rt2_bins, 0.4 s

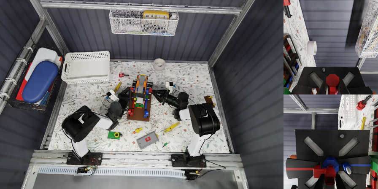R 375 -97 152, 44 90 2, 1 1 -100, 15. L 389 62 153, 95 -30 1, -1 0 100, 16. Camera -100 -15 981, 48 -1 -88, 2 -100 2

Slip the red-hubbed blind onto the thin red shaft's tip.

0 129 135 128 128 128 128 255 128 128 128 128 128 128 255
